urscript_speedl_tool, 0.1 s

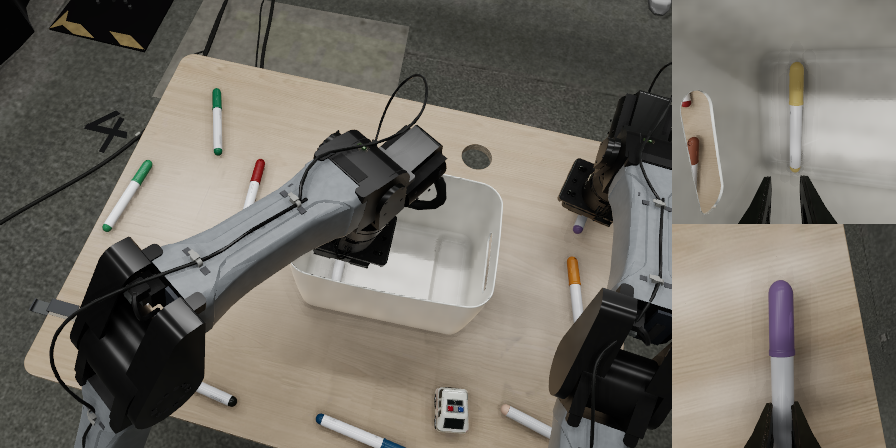R 381 776 431, 17 94 29, 88 -1 -47, 13. L 6 705 331, -13 97 21, 96 18 -21, 22. Camera 807, 0 89 46, 100 0 0

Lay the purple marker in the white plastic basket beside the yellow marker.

speedl(in_tool([-0.072, -0.155, -0.286, 0.03, -0.10, -0.01]), a=5) # right
rq_move(255) # right
speedl(in_tool([0.083, -0.166, -0.160, -0.08, -0.09, 0.01]), a=5) # left
rq_move(196) # left
